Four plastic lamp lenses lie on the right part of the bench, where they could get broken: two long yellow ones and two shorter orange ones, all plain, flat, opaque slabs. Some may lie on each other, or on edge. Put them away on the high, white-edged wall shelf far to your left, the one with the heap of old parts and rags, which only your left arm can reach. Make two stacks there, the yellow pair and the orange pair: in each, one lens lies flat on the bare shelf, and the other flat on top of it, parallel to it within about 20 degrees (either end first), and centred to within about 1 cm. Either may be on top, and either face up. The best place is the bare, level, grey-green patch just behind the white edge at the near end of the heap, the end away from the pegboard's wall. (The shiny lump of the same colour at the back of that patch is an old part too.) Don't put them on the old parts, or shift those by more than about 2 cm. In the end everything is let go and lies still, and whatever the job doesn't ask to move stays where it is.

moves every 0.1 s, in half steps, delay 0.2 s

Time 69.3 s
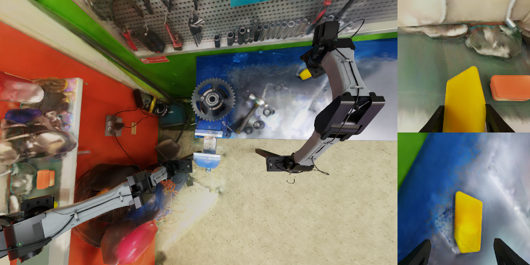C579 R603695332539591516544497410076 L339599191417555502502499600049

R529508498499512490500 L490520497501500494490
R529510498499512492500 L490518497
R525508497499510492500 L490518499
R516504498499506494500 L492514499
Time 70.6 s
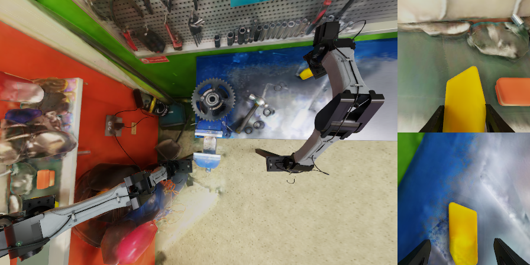C579 R607697333545588514539495408076 L335601190417556503503499600049

R516526498 L478518499
R514528502 L490512499
R514530500 L496512501
R513530496495496503500 L499508504
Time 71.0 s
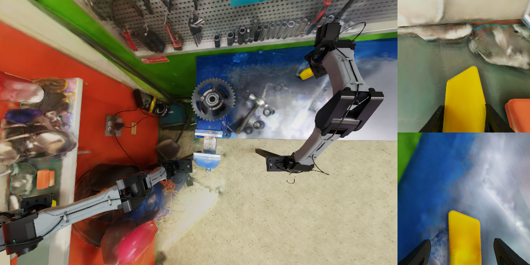C579 R610700334545588514537496407076 L328605189418557503503499600049

R507524493495496503500 L503502505
R505524491493496503500 L505498505
R501528490493496503500 L509498505
R503532490493496505500 L511500506
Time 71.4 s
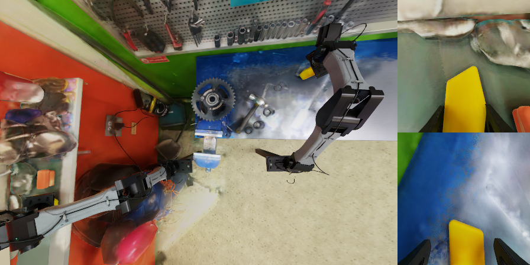C579 R613702336546588515537497407076 L326608189419558503503499600049

R506532489493496505500 L511504506
R502528488491496505500 L509502505
R498524486491496505500 L509502505
R494520487493494505500 L509502505
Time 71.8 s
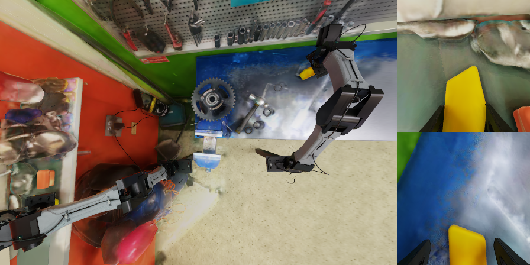C579 R614704336546588515537497407076 L326608189418557503503499600049

R493516489493494505500 L509502505
R493514489493494505500 L509502505
R494514487493496505500 L509502505
R494514487493496503500 L507500505
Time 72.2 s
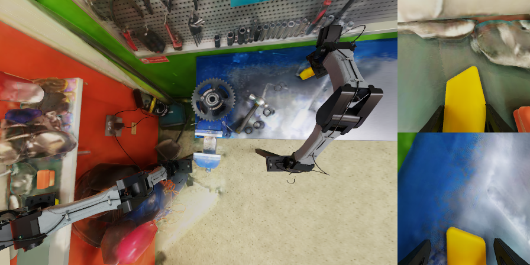C579 R614705336546588515537497407076 L327608189418557503503499600049

R496512487495498503500 L506500503
R497510492 L506500501
L504500501
hold
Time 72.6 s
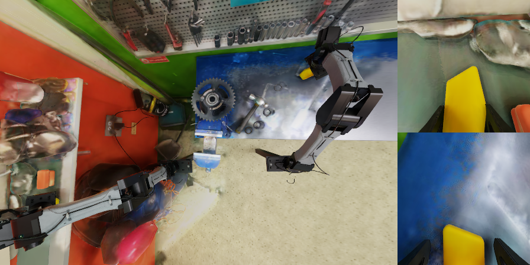C579 R613707335544589514538495408076 L327608190418557503502499600049

hold
hold
R500498500500500500460 L500500500500500500514
R500498500500500500460 L500500500500500500512
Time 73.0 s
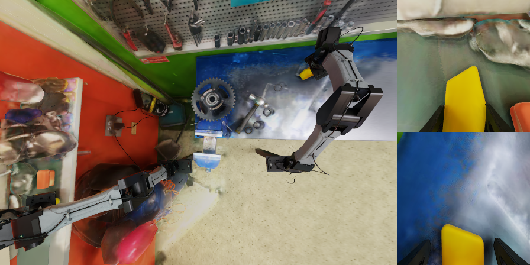C579 R613707335543589513539495408076 L327608190418557503502499600049

R500498500500500500477 L500498500500500500508
R500498500500500498487
R502498500500500498487 L498496500
R502498500500500500487 L498496500
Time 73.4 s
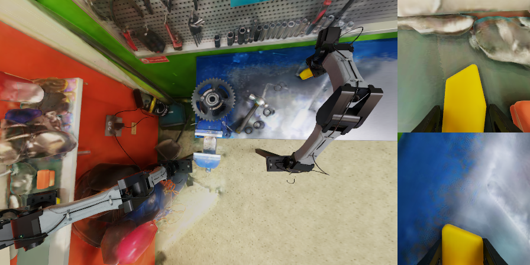C579 R613707335543589513539495408047 L328609190419558503502498600060

R498488488 L514474504497500504500
R495478475 L529452508497500506500
R484450441501496504490 L557418524496500514500
R471422419503492508490 L574396537495502520500
R457406433510486514490 L569410544499504520500
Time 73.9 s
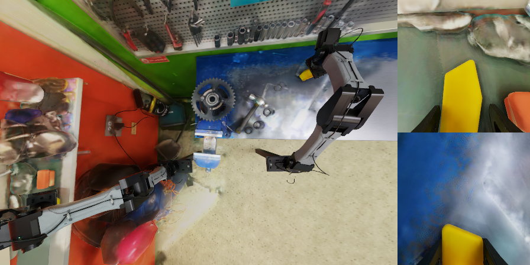C579 R613707332543589512539493408047 L331607191419559503502498600060

R449396462518484515490 L556424544499502520500
R446412480516484514490 L541452538502502512500
R436430483512480518490 L532470547507504509500
R425438487511478522490 L530474557511506510500
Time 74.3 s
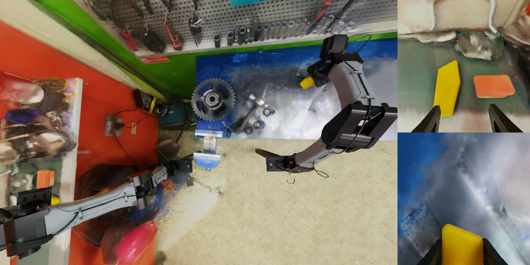C579 R608696320537592514543497410047 L342594199415552505506499600060

R415436490513474524490 L535474568513506510500
R412430496515474524490 L537478570515506506509
R410430495515474524490 L533488569518506503509
R410432495515474524490 L527494566520506501500
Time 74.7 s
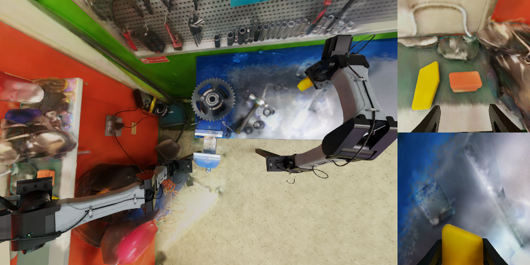C579 R599689316526595519551503414047 L348589211413547514513495599062

R409432497514474526490 L531496563522506499500
R409428497514474526490 L536492562522506501500
R409426499516474527490 L536490562524506501500
R407418503520474527490 L538490558524506499500
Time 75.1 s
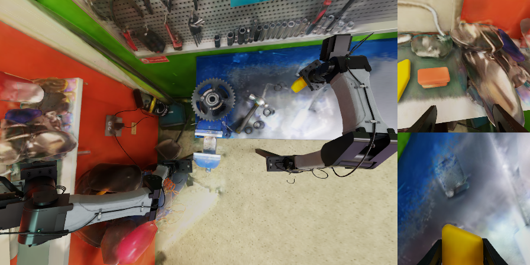C579 R588683313513597523559511420047 L355587225414544527523486596069

R406410505522472527490 L541492554527506498500
R408406505522474527490 L543492553527506498500
R408408505520474529490 L545494551529508496500
R407410503520474529490 L546494549531508494500
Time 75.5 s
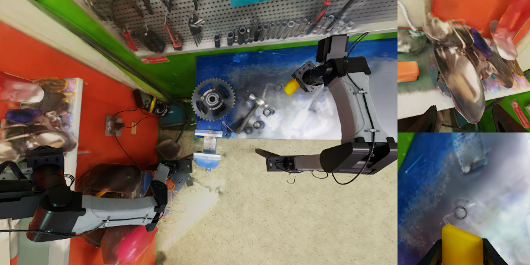C579 R578678311500597525564519426047 L362585235417540539532476592069

R407410501520474529490 L546496549533508493500
R406408497520472529490 L547498553534510491500
R406406495522472529490 L545502553534510489500
R406406493522472529490 L545506553536510487500
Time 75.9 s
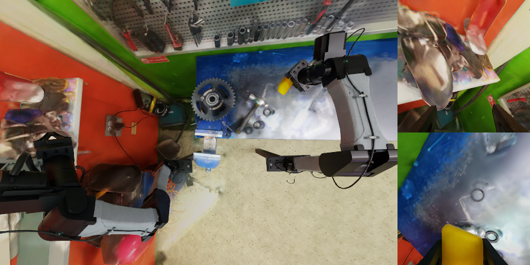C579 R565670310485595527569530434047 L374583247425533557543459580069

R406406491520474531490 L545510551536510485500
R406406491520474531490 L548514547535510483500
R407404489520474531490 L550520545533510478500
R405404485518474531490 L552522546534512476500
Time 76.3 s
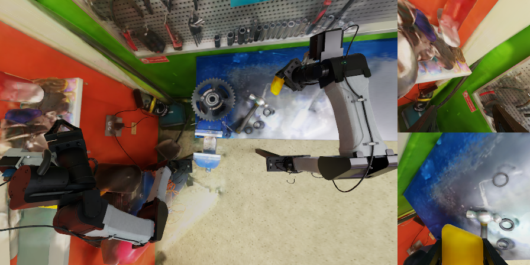C579 R554663309470591528572541444047 L385582256435522572550441563069

R406404483518474531490 L555524538534512474500
R408404481518474533490 L558526534532512474500
R408408479516474533490 L561528529528514472500
R408408479516474533490 L563528527529514470500
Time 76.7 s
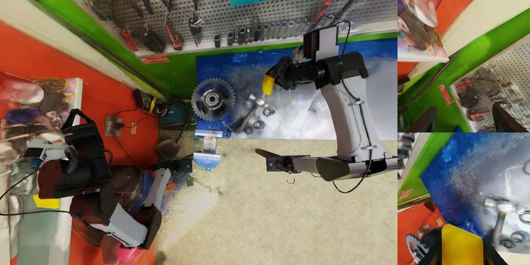C579 R543656308458586528572550453047 L395584264446515583551427546069

R408408479513474534490 L563528525527514469500
R408412479513474534490 L565528525525514469500
R408416479511474534490 L565526527520512471500
R406420479509474534490 L565524529518510472500
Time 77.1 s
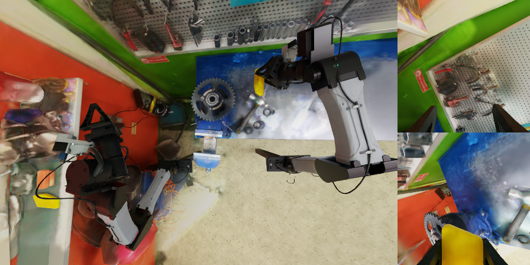C579 R530646306443578527570562465047 L409588269462505592542412522069

R412426481508476531490 L559524528516508476500
R412428481506476531490 L561524529511506477500
R412428479506474531490 L566524532509506479500
R410426479506474531490 L570524534509506481500
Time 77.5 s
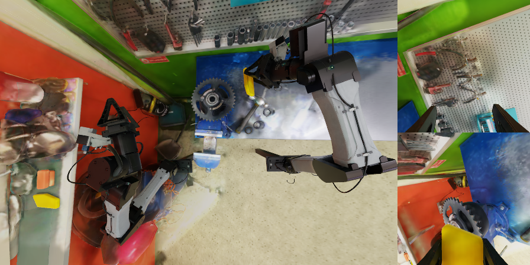C579 R519637304431569523565572476047 L422591274473498596530405507069

R411426475506472531490 L574530533506506483500
R411424473505472533490 L577532525504508482500
R411426471505472533490 L576530521504508482500
R413426470504472531490 L575532513504506482500
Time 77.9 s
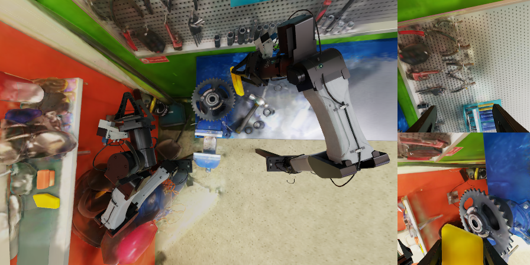C579 R507630303422560517558580485047 L435592278480494598518402497069

R414426468504472531490 L578536507504506482500
R416426468504472531490 L576538503502506484500
R418426466504472531490 L575540496500506484500
R420428464502472529490 L574542492500508484500
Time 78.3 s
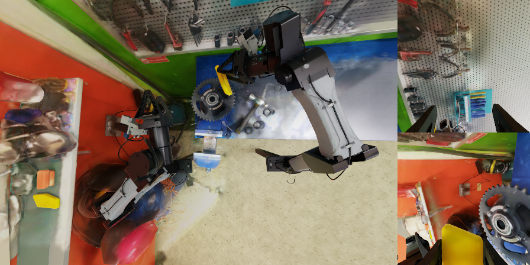C579 R495623302413548510548588494047 L449595280487490599505401491069

R426432465502472527490 L564538487503506482500
R442444468501476522490 L546534492500502488500
R452450469499478520490 L540534491497502493500
R458452470499482518490 L534528491499502494500
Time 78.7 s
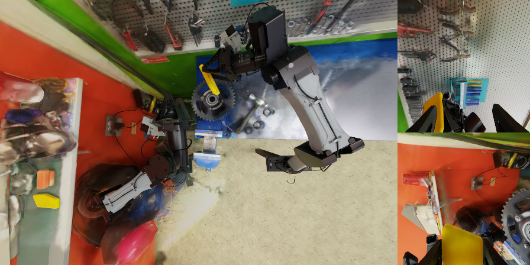C579 R483615300407538502538593502047 L462600278493489599493401489069

R460452470502482516490 L532526490499502494500
R464456471502482514490 L527528494498502498500
R468458471502484512490 L525526495498502498500
R471464474500486512490 L521524495
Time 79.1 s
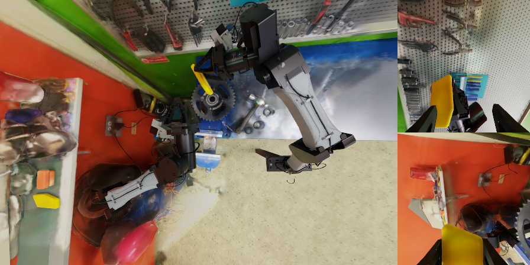C579 R478612299405532497532595504047 L467602276494489599487402488069

R473466474500486512490 L521522497498502500500
R475466474502486512490 L521522497498502500500
R475466474503486510490 L521522497
R478468473503486510490 L519522497498502500500
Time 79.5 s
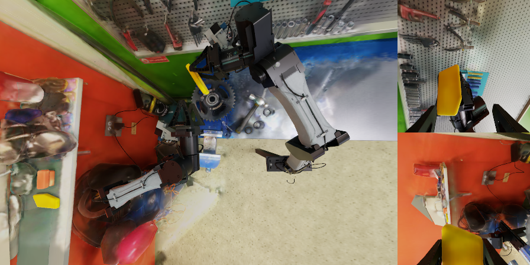C579 R475610299404529494528596505047 L470604275495489599484402488069

R482470473501488508490 L514520500
R486476474501490506490 L510516503
R487476476501490506490 L508514503
R489478476501490506490 L508514503
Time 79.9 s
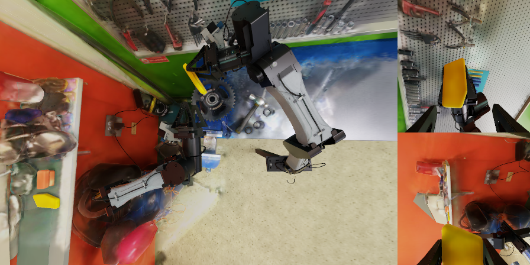C579 R473608298404527492526596506047 L471605274496489599482402489069

R489478476501492506490 L508514503
R489480476501492506490 L508514503
R491482480501492504490 L506512503
R496486485499494504490 L504506503
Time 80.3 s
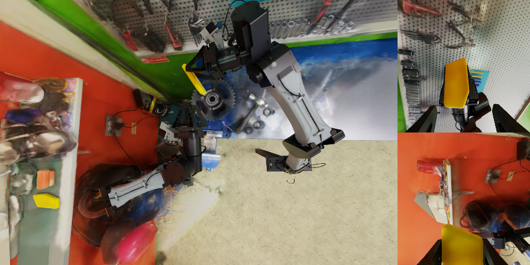C579 R473608297404526491525596507047 L472606274496489599482402489069

R499490494
hold
hold
hold
